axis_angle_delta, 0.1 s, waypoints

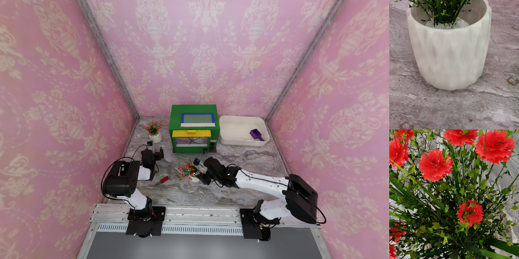R 199 18 112, 34 58 -74, 87 -50 0, 52. L 378 336 66, 91 14 -40, 15 -99 -1, 92. Camera -100 40 889, 63 2 -78, 2 -100 0

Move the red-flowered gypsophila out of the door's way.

right position: 1.1 1.5 0.6; rotation: 0.76 -0.60 -0.26 2.0; gripper: 5.1
